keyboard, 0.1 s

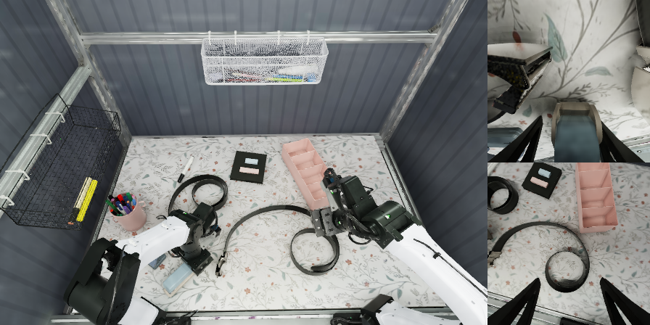R 228 697 360, -14 85 51, 97 0 26, 87. L -172 878 294, -7 100 -5, 76 2 -65, 71. Camera 898, -1 78 62, 100 1 0

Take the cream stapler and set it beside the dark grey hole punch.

L> a1 r9 s1
